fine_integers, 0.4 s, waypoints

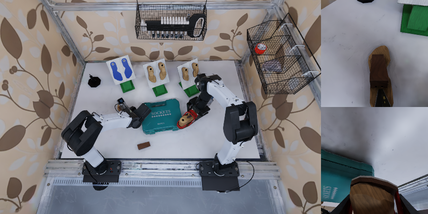R 268 -181 111, -24 28 -93, -78 -63 1, 61. L 306 207 71, 62 49 -61, 61 -79 -2, 0. Camera -122 -27 947, 47 3 -88, 1 -100 -2
26800,-18077,11107,-26543,12757,5117,6092,30597,20732,7091,-24465,-8211,-11852,0

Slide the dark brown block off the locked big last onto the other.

26822,-18067,11100,-26544,12745,5095,2044,30782,20747,7187,-24316,-8185,-12018,0
